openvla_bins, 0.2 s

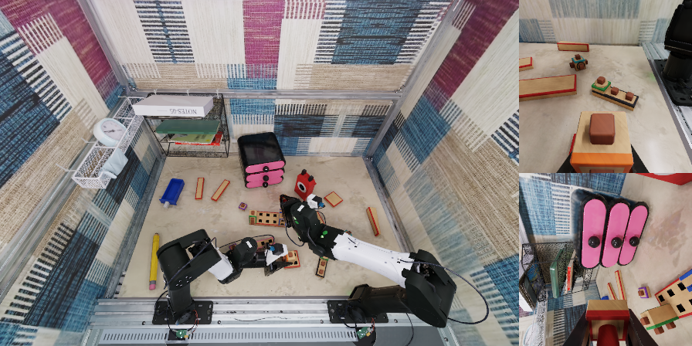R 92 103 833, -31 -46 83, 22 82 54, 31. L 106 318 820, 96 7 26, 11 78 -62, 31. Camera 911, 1 -63 -78

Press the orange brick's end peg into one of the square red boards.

128 128 128 128 128 128 0 128 128 128 128 128 128 0
